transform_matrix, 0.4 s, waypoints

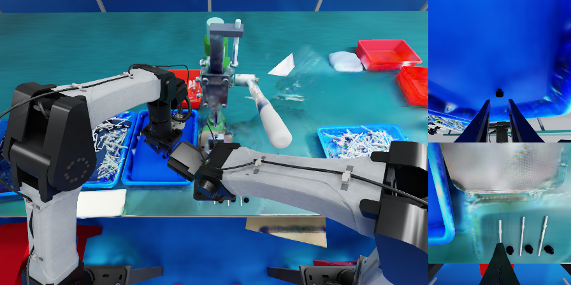R 223 2 32, 20 1 -98, -1 -100 -1, 2. L 340 161 35, -25 12 -96, -42 -91 0, 31. Camera 51 1 580, 51 0 -86, 0 -100 0
right matrix: 0.980 -0.009 0.199 0.223 -0.011 -1.000 0.007 0.002 0.199 -0.009 -0.980 0.032; gripper: 0.002
left matrix: 0.872 -0.421 -0.250 0.340 -0.404 -0.907 0.119 0.161 -0.277 -0.002 -0.961 0.035; gripper: 0.031

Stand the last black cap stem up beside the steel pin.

right matrix: 0.984 -0.009 0.181 0.222 -0.004 -1.000 -0.029 -0.001 0.181 0.028 -0.983 0.014; gripper: 0.000
left matrix: 0.860 -0.425 -0.284 0.337 -0.401 -0.905 0.139 0.161 -0.316 -0.006 -0.949 0.017
